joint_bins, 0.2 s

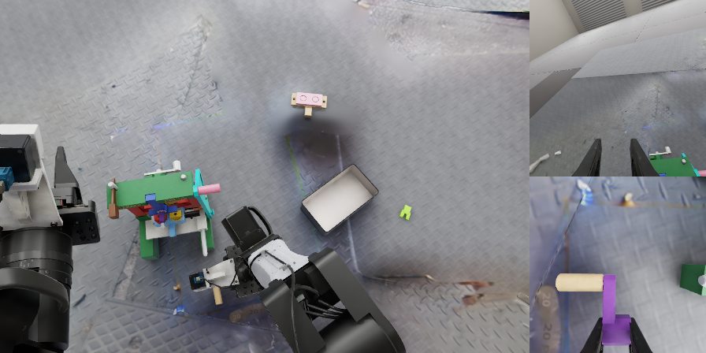R joints 17 110 42 -13 -22 -71, 264 -18 45, 3 40 -91, 100 -2 2, 23. L joints -12 66 77 -22 -10 17, 380 115 525, 98 -2 -20, -9 -94 -32, 28. Camera 165 -64 875, 34 -10 -93, -29 -96 0

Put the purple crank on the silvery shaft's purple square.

116 119 142 96 132 131 0 124 123 116 135 128 133 79
